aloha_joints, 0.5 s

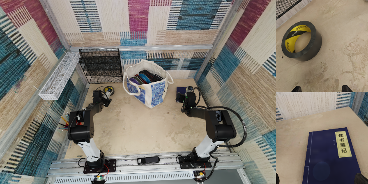R joints -1 99 45 30 12 9, 471 -346 110, 90 -22 -38, -26 -96 -6, 97. L joints 3 104 59 5 11 35, 483 306 82, 77 -14 -62, -43 -83 -35, 50. Camera -133 66 869, 65 -2 -76, -4 -100 0
[0.057, 1.807, 1.023, 0.095, 0.190, 0.614, 0.51, -0.012, 1.725, 0.785, 0.527, 0.216, 0.156, 1.00]

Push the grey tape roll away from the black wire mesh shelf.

[0.037, 2.038, 1.496, -0.353, 0.125, 1.086, 0.26, -0.023, 1.969, 1.277, -0.001, 0.378, 0.348, 1.00]
